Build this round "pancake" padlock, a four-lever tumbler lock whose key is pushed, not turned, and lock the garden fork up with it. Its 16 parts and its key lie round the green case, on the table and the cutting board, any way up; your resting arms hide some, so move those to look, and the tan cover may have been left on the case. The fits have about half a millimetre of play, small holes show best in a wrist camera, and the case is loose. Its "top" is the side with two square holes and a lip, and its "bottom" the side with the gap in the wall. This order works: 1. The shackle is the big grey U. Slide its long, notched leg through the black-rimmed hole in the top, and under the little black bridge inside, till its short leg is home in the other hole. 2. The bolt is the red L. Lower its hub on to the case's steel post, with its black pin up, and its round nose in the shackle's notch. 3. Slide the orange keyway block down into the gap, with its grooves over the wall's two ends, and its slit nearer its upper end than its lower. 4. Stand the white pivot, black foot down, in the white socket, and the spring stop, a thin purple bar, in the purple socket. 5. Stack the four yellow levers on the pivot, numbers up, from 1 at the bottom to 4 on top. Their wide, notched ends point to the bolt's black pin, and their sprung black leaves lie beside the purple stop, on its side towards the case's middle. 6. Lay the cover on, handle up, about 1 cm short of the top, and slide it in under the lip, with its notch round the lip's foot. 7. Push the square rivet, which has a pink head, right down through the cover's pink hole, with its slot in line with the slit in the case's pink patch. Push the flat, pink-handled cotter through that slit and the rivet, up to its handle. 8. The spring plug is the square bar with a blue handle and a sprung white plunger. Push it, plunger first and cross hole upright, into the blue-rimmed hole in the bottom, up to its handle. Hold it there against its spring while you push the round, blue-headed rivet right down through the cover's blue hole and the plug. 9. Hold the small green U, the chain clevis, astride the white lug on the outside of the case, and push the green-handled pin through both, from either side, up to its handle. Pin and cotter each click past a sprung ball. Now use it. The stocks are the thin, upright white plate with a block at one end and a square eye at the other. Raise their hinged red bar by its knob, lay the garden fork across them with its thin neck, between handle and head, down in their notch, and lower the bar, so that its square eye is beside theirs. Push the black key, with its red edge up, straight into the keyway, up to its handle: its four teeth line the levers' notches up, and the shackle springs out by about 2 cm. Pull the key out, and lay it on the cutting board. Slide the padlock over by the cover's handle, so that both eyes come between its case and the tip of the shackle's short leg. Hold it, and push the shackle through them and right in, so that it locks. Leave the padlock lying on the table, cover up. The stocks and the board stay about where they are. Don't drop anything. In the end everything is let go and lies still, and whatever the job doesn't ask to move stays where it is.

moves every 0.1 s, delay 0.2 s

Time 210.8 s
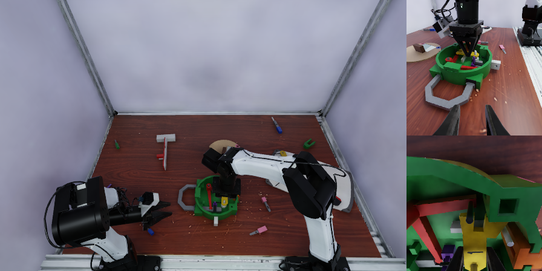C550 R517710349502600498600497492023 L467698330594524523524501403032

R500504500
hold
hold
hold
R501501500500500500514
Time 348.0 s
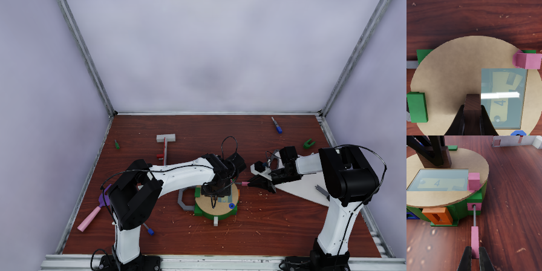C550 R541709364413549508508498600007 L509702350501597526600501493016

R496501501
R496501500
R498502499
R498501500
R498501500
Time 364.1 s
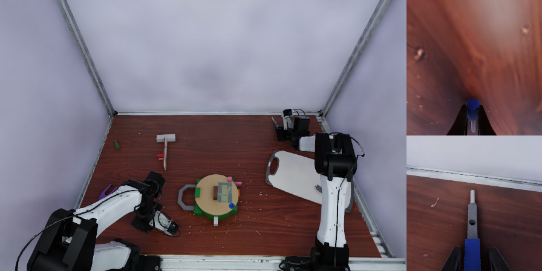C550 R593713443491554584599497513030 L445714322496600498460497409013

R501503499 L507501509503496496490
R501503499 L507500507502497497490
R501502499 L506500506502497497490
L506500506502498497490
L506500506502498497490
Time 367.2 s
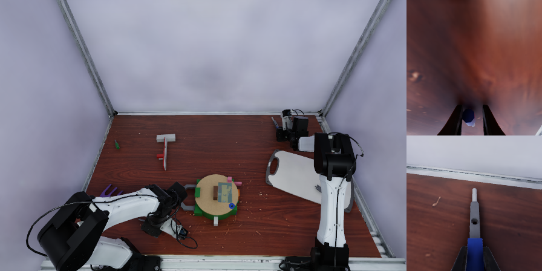C550 R592714443491555583599497513015 L447715322470595510461497408026

L494496506505496505500
L496497505504497504500
L497497504503498503500
L498497504503499503500
L499498503502500503500
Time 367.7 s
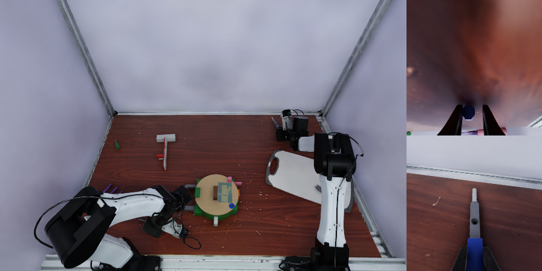C550 R592714443491555583599497513015 L446715323464592512465499406026

L500498503
L499499502
L500499501
hold
hold
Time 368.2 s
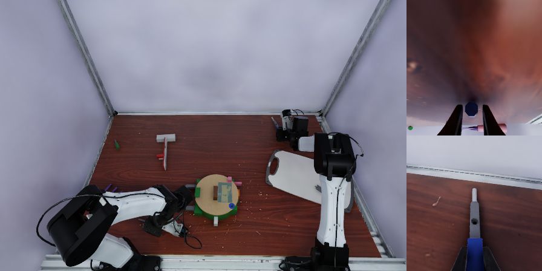C550 R592714443491555583599497513015 L445714324461591514466500406026

hold
L499502501
L498503502
L498503502
L499503501
L499503501
L499503501
L499503501
L499503500
L499502499
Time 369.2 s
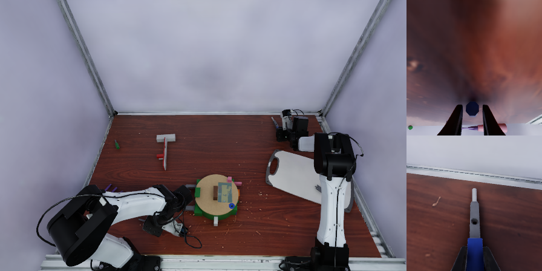C550 R592714443491555583599497513015 L445714324462591514466500406026

L498502498
L498501498
hold
hold
hold
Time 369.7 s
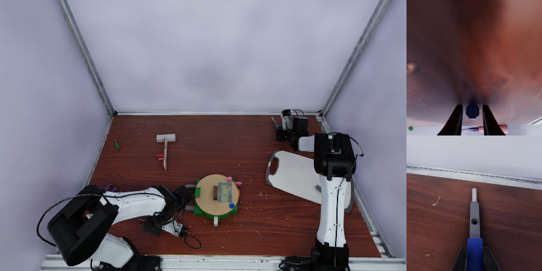C550 R592714443491555583599497513015 L445715324462591514465500406026

L500500500500499500475
L500500500500499500475
L500500500500499500488
L500500500500499500488
L500500500500499500488
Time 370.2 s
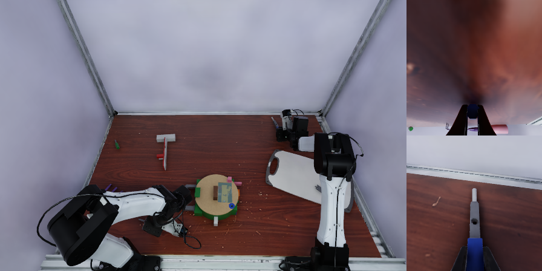C550 R592714443491555583599497513015 L445715324461591514465500406013

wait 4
R500489499 L501488500
R499477499 L501476500500499499490
R498462488499495497490 L506463502505498493490
R496448477498491494490 L511455503511497486490
R492446465497485491490 L514461502512496483490
R490449459498482490490 L516470501511495482490
R493465465499484492490 L514483500507496487490
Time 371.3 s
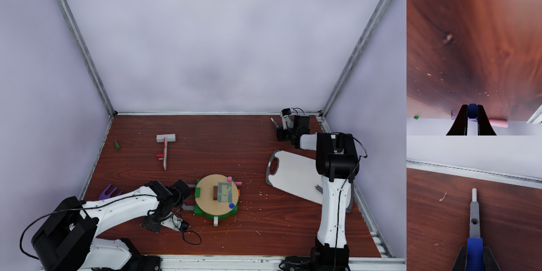C550 R591707438488560579598494520015 L448704326471593523468513406013

R492480460497483492490 L517486502507496486490
R490489456496482492490 L522484505509495483490
R490489458496484493490 L522484506509496483490
R488481458499482494490 L526483508510496481490
R488477458500481495490 L529483510510496480490
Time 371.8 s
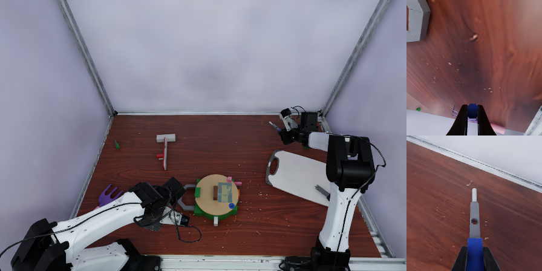C550 R587702424478567571591487540015 L451699326483594529477525406013

R488479458500482495490 L530483511510496480490
R488482455500482496490 L532481512510495478490
R486485453500481497490 L534480513510495477490
R486488452499481498490 L535479513510496477490
R485488452500481498490 L537478514509496477490
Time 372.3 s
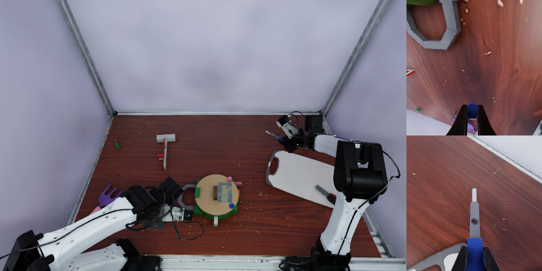C550 R583699410469571563580483558015 L457697327497593536489535407013

R484488450500480499490 L539477514509496476490
R484489448500480500490 L540476514509496476490
R483489448501480501490 L542474515509497475490
R483491447501480502490 L543473515509497474490
R482492446501480503490 L543472515508497473490
